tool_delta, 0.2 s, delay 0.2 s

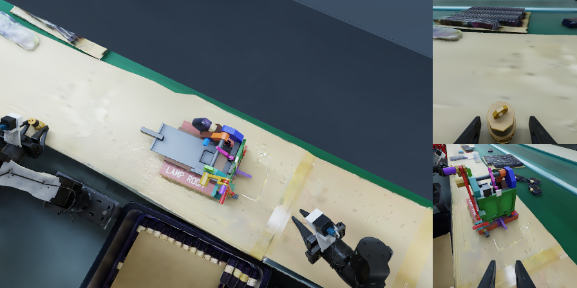R 194 849 64, -58 41 71, 78 0 63, 23. L -541 1027 346, 30 39 87, 95 -1 -32, 56. Camera 1053, 0 96 27, 100 0 0

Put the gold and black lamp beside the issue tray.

R500500500500500500501 L503496502500500500501
